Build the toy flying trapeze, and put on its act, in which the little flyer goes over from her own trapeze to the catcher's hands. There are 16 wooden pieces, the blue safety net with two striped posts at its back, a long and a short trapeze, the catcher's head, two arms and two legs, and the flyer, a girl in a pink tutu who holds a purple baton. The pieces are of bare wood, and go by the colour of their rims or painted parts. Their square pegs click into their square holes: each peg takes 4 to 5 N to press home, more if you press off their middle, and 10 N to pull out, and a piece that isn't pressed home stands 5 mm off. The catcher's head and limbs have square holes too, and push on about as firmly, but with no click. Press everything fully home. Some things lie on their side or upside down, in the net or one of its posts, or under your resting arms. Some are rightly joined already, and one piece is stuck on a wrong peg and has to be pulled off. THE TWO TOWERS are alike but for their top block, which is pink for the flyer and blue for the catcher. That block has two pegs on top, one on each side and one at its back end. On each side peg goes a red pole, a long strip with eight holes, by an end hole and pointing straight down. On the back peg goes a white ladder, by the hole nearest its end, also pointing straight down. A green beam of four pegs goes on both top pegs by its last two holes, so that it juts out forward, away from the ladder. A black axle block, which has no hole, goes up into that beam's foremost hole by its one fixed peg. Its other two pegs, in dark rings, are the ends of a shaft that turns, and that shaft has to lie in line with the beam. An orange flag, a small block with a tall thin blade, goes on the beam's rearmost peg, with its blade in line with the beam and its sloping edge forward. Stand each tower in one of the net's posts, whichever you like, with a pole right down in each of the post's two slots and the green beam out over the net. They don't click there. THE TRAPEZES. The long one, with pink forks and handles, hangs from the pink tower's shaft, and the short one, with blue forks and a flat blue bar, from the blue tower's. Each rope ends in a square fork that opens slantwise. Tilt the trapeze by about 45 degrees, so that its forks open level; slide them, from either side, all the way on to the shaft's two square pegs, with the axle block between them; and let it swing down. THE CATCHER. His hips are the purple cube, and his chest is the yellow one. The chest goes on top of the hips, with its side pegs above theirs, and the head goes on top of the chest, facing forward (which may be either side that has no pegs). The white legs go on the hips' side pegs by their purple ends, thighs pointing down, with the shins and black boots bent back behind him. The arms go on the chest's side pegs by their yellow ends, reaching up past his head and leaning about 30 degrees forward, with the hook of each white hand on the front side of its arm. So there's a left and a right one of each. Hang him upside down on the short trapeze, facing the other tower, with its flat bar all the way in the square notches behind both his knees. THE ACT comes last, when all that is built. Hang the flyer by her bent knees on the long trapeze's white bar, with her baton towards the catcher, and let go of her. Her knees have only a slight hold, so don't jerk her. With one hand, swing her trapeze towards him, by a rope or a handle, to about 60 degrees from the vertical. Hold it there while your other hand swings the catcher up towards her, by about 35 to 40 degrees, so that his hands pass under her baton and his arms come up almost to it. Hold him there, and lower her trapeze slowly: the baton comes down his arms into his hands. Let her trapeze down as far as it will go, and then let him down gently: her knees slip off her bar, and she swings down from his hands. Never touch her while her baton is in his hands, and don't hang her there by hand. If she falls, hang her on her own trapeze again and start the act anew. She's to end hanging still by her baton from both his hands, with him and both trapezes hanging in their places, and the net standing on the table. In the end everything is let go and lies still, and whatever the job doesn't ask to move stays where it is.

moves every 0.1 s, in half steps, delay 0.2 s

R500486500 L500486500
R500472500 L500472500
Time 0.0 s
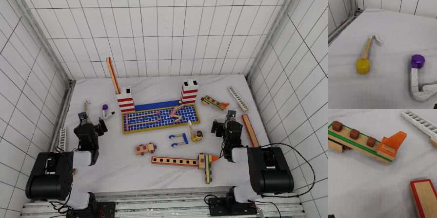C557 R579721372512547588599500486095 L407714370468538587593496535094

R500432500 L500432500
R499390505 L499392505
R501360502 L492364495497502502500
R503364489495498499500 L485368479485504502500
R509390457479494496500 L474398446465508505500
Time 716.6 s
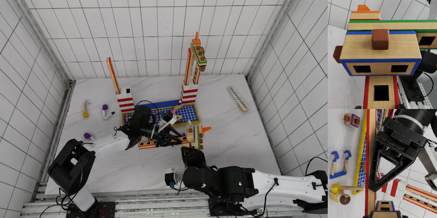C557 R519673313462549579473413541031 L518687331596519479488460409031

hold
R502500499
hold
R503498501
R505498501
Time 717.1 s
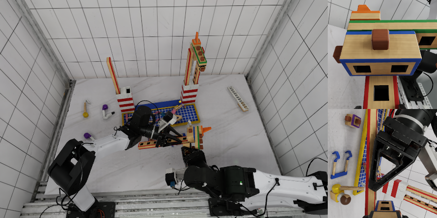C557 R519673313462550578472414542031 L518687331596519479488460409031

R505498501
R505498501
R505500501501502502490
R504500502
hold
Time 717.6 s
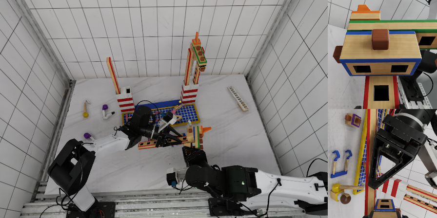C557 R520673313462550578473414542031 L518687331596519479488460409031

R503498501
R507496503 L498498501
R510496505502504499490 L497500499
R513496506
R514496508503506498490 L496500498500502500490
R511496507503506498490 L496500498
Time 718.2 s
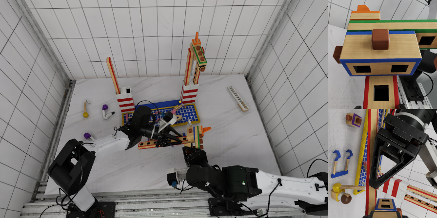C557 R520673313462550578473414542031 L518687331596519479488460409031

R508496505503504498490 L496500498
R499496503503502501490 L497498499
R496498500499500503490 L500496500501500497490
R493498500 L501494502
R493498500 L501494502
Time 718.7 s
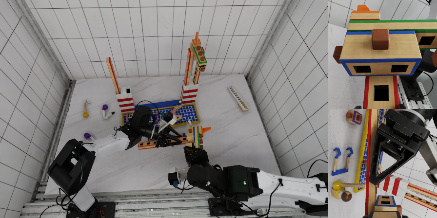C557 R521673313462550578472414542031 L518688331596520479489460409031

R493498500 L501496502
R493498500 L501494502
R493496500 L501494502
R493496500 L501494502
R496496500 L501494502
R497496499 L501494502
R497496499 L500494500
R497496499 L500496500
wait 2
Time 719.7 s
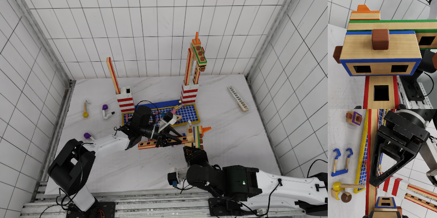C557 R521673313462550578473414542031 L518687331596520479489460409031

hold
hold
R501498502
R503498501
R505498501
R509498499
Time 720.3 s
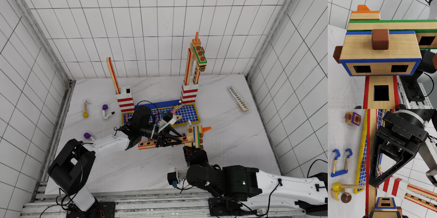C557 R520673314462550578473414542031 L518687331596519479489460409031

R509498499
R511498498
R527496507505504492490 L495502496498504501490
R544494515509510488490 L490508492498506501490
R557492521513516483490 L485510488496508500490
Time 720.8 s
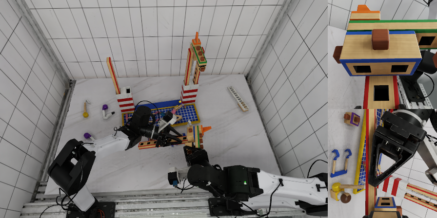C557 R521672314461549578474413542031 L519687331596519479488460409031

R571488527517522478490 L482514485494510501490
R567490525518520480490 L483514484496510500490
R561488524516518481490 L485512483496512500490
R561488524517518482490 L485512483496512500490
R561488524516518483490 L485512483496512500490
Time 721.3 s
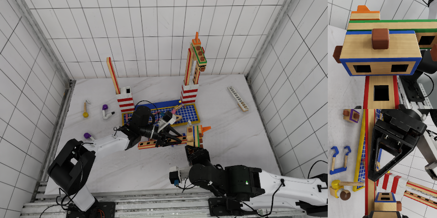C557 R522672314462549578474413542031 L518687331596519480488460409031

R548492517512514485490 L489510486496510500490
R536496513509512488490 L491508489497508502490
R530498510508508490490 L494506490498506501490
R524498509506506491490 L495506491
R526500508506506491490 L496506493
R520500506504504491490 L496504493498504501490
R515502502503502493490 L499502494
R510504501501500495490 L500502496499502503490
R503504498500498496490 L501500497
R502504496 L503500498501500502490
R503504498
R504504500
R504502500
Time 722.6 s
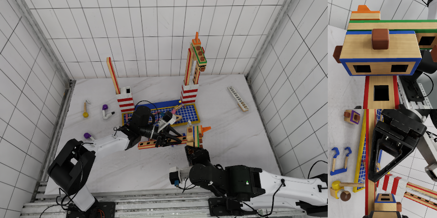C557 R522672314462550578474413542031 L518687331596519479488460409031

R504502500
R504502500
R506502499
R506502499
R504502500
R504502500
R504502500 L499498503
R504502500
R504502500
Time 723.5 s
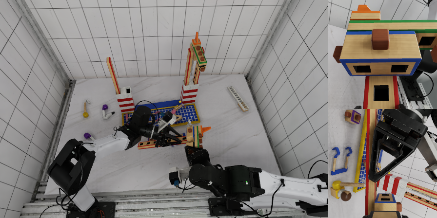C557 R522672314462550578473413542031 L518687331596519479488460409031

R504502500
R504502500 L501498502500500500523
R504500500 L501498502500500500523
R504500500 L501498502500500500520
R497494502 L499506498
R492488502501500509490 L499514498
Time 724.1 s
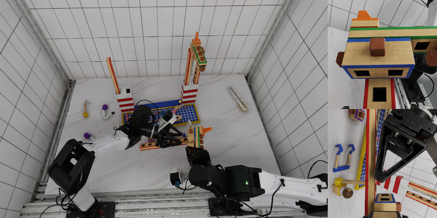C557 R524674313464552577469415543031 L519685332596518480488462408052

R490486504502500511490 L499516498
R490486504502500511490 L482514502
R490486504502500511490 L468512505
R490486504502500511490 L441506508495500503500
R490484504502500511490 L420506511493502504500
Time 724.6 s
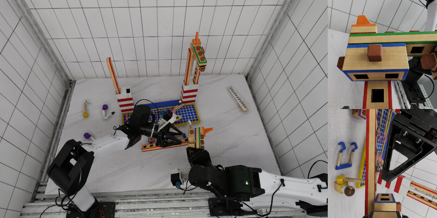C557 R524674313464553577468416543031 L518684332596518480488463408052

R490484504502500511490 L413510507491504505500
R491484505504500510490 L414506497485502507500
R491484505504500510490 L417498490483500506500
R491484505504500510490 L416484488480498505500
R490484504504500510490 L438490486482500504500
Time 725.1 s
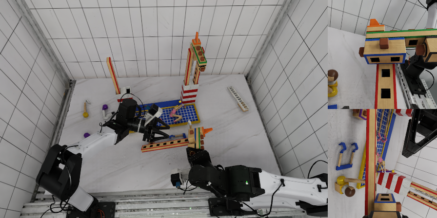C557 R524674313464553577468416543031 L500679337597519486493464407052

R490484504504500510490 L449482486475490508500
R491484505504502510490 L456476482468478513500
R483480503502504515490 L458470488465466516506
R472476501502506518490 L462472500464456517506
R453472503500514531490 L467488511458450516505
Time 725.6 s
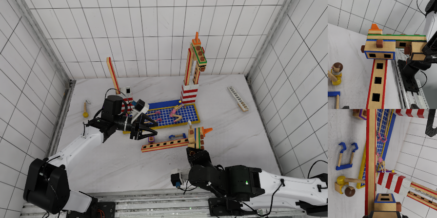C557 R523675313464553577468416544031 L491668336598521496505461408056

R438464510498522543490 L470500523454444514500
R427458519498530555490 L467504530454442509500
R423454524499534564490 L466506533456440505500
R425450527498536569490 L463506535458440500500
R427450530500538573490 L459506537462440495500
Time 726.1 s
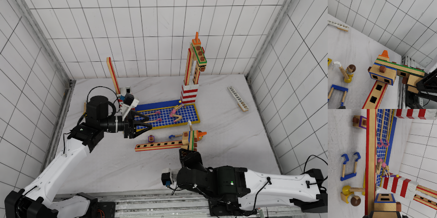C557 R514677313467553578481416550031 L486658337595524521530452418059

R429452534500538573490 L456502536463440490500
R433456536501538574490 L456498539468442487500
R439454538501538574490 L452492541471442483505
R442454543502538576490 L451490542473444479505
R447454544504540575490 L448490541475444475500
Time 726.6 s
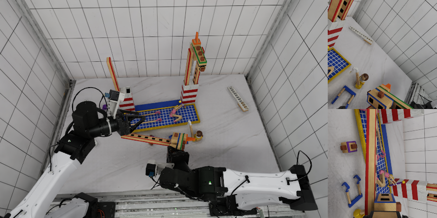C557 R503678316467547582514417554031 L478650340585522549551440439061

R450454545504538575490 L444488543479444473500
R452454544504538575490 L443488544480444470500
R454452544505538577490 L441486545481446469500
R458452547505536577490 L441486550483448468500
R463454546505536577490 L442484554486448466500
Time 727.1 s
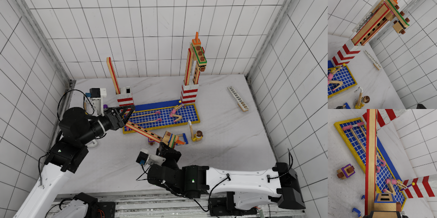C557 R494680322471540587547427550031 L468641344569513572556428459063

R467454546505536577490 L455486568488454470500
R469454545506536576490 L464486576492458472500
R472454546507534577490 L483494571494472478500
R474454546507534577490 L494504562495480484500
R477452547507532577490 L497506542496488490500
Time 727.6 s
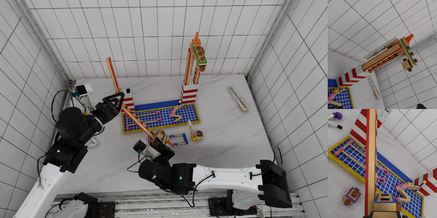C557 R489681328476534591575447539031 L460637353550507586552418477063

R478452544507532577490 L501504528499492494500
R480452545507530577490 L502502518500496496500
R482450544510530578490 L502506515
R485450544510530578490 L503510517
R487450543510530578490 L503512517
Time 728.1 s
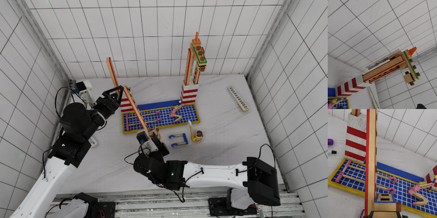C557 R486681335481527594593474526031 L460636356546505588550416478063

R488448542510528578490 L502514515
R490448541510526578490 L505514516495498499500
R492448540510524578490 L505514516495498499500
R493448539512524577490 L502514515495498499500
R495448538512524577490 L503518517495498499500
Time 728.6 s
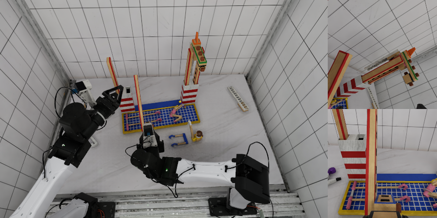C557 R483679341486520597599509512031 L460635356546504589550416478063

R495448538512522577490 L503520517495498499500
R497446537513520579490 L505520516495498499500
R497446537513520579490 L503520517495498499500
R499444536513518579490 L503520517495498499500
R498444534513518579490 L505520516495498499500
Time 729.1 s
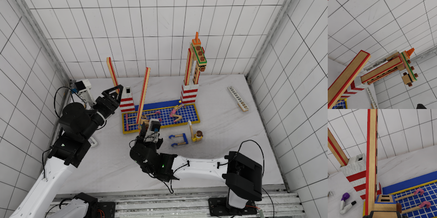C557 R482677347491513599591542502031 L460635356546504589550416477063

R499442533514516576490 L503520517495498499500
R501442532514514576490 L503520517495498499500
R501442532515512575490 L505520516495498499500
R503442531515512575490 L503520517493498500500
R500442531516510577490 L503520517493498500500
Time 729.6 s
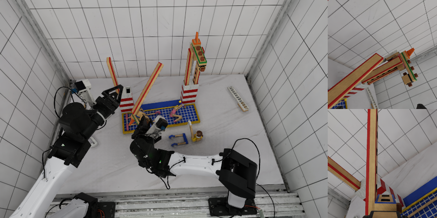C557 R482672352495507600571571498031 L460635356546504589550416477063

R501440528516508577490 L505520516495498499500
R502438527516508577490 L505522516493498500500
R502436527515506575490 L503522517492498498500
R501434525517504574490 L505522516493498500500
R503436524517502574490 L505522516493498500500
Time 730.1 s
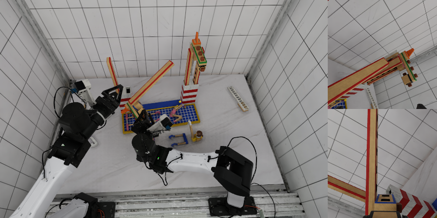C557 R482668355499501600545589500031 L460634356546504589550416477063

R502438522519502573490 L505522516493498500500
R501438521519500573490 L505522516493498500500
R500434519520498572490 L505522516493498500500
R500432519520496572490 L504520514495498499500
R500430516522496571490 L502512508
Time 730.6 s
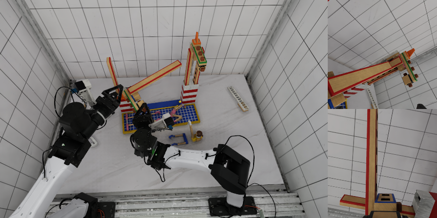C557 R482660359502494600508600506031 L460636358546505589550416479063

R498430515522494571490 L500506504
R497432514522492566490 L499504503
R496436512521492562490 L501504502
R496442509521492553490 L501504502
R493450507520490544490 L501504502
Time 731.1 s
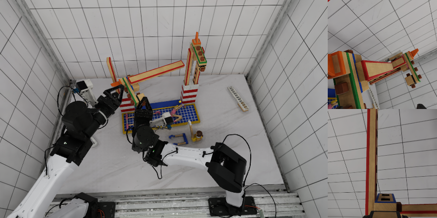C557 R482653361505488599477597513031 L460637358545506589550416480063

R490456506518490538490 L501504502
R490456506517490536490 L501506502
R484460505516490530490 L501506502
R482464504516490526490 L501506502
R483470503514492519490 L501508502
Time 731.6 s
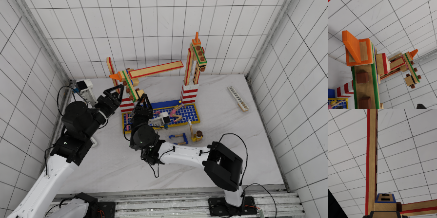C557 R480650361507484598459590518031 L460636358545505589549415480063

R489472505512492516490 L501508502
R493474504512492512490 L501508502
R495470503512492512490 L501508502
R495470503512492512490 L501508502
R495472503511492510490 L501508502
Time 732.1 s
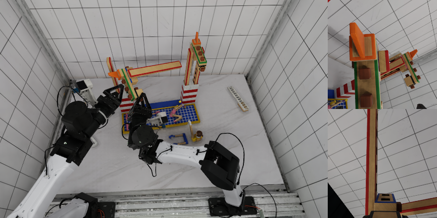C557 R479650362507483598456588518031 L460636358545505589549415480063

R495470503511492510490 L501508502
R494472501511492510490 L501508502
R494472501511492510490 L499508503
R495472503511492510490 L501508502
R495472503511494510490 L500506500
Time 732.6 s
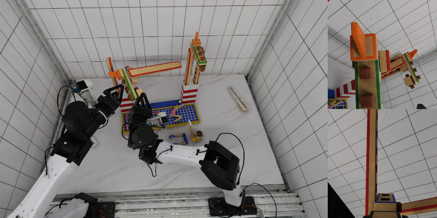C557 R479650362507483598456588518031 L460636358545505589549415480063

R495470503511494507490
R495472503511494507490
R495472503511494507490
R495474503511494507490
R495474503511494507490
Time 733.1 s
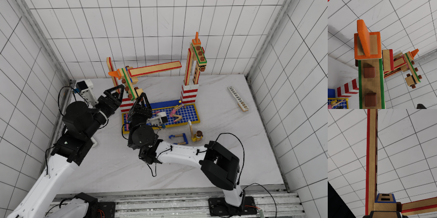C557 R480649362507483598455587519031 L460637358545506589550415480063

R495474503510494505490
R495474503510494505490
R495474503510494505490
R495474503510494505490
R495474503510494505490
R495474503510494505490
R495474503510494505490
R492476502509492504490
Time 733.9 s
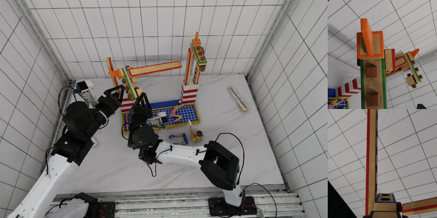C557 R480649362507482598454587519031 L460637358545506589550415480064

R494482501507494503490
R496490500
R498494501
R498496501
R499496503
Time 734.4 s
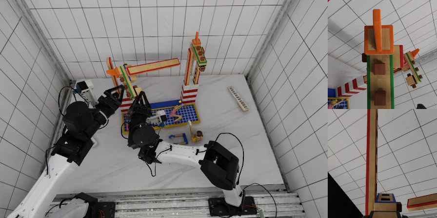C557 R478647361505479598452585521031 L460637358545506589550415480064

R498496501
R499496503
R499496503
R499496503
R498496501
R499496503
R499496503
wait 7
L505502509
L509502515497502499500
L514504522
L515504524
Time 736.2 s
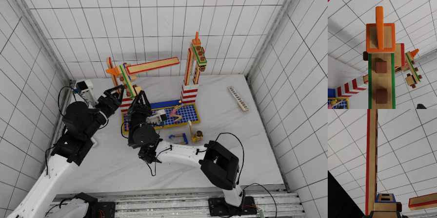C557 R478646362505479598451585521031 L461638359545506589550415481064

L515494521
L515484517
L513478513505502497500
L511476514505502497500
L512476516
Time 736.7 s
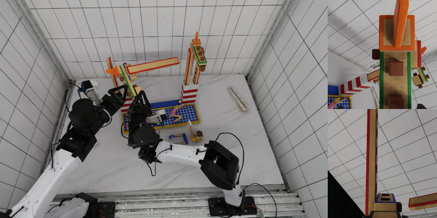C557 R478646362505479598451585521031 L463641362546509588550415483064

L510478513
L508480509
L506478506
L505478504
L505480504
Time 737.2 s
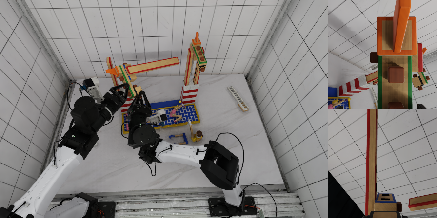C557 R478646362505479598451585521031 L463641364546509588550415483064

L505480504
L505480504
L505480504
L505480504
L505480504
L505484504
L504492502
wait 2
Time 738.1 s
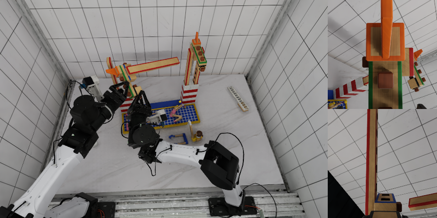C557 R478646362505479598451585521031 L464639364546507588549415481064

hold
L503500505
L505500509
L507500512
L508498514
L508498516
L508496516
L505496511
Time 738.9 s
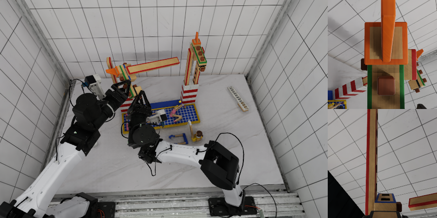C557 R478646362505479598451585521031 L465639367547508588549415481064

L504496510
L505496511
L504496510
L505498511
L502498511
